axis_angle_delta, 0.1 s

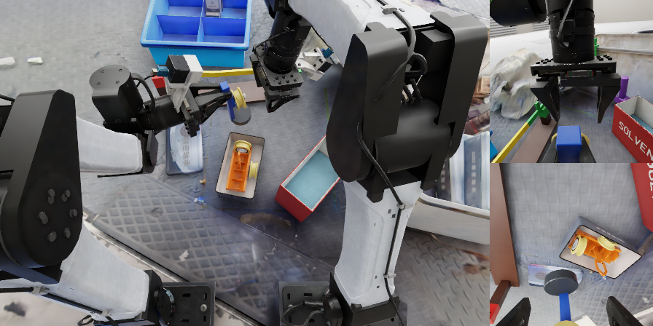R 405 -44 203, -5 17 -98, -96 -30 0, 66. L 373 42 253, 43 -90 -6, -90 -42 -10, 16. Camera 56 4 659, 39 0 -92, -1 -100 0

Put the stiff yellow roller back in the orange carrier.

right position: 0.1 1.3 -0.4; rotation: 0.60 0.21 0.77 2.4; gripper: 6.6
left position: 0.2 0.2 -1.9; rotation: -0.11 0.96 -0.27 5.3; gripper: 0.0
